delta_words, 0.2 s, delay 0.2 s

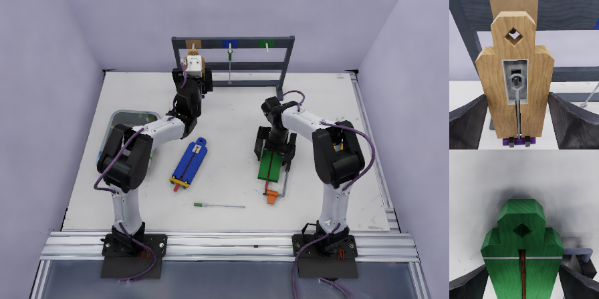R 164 948 451, 0 100 0, 97 0 -23, 85. L -110 762 692, -3 2 100, 100 0 3, 72. Camera 966, -1 89 46, 100 1 0

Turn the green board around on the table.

R left 1 tipaway 0 close 41 L right 0 tipaway 0 close 40
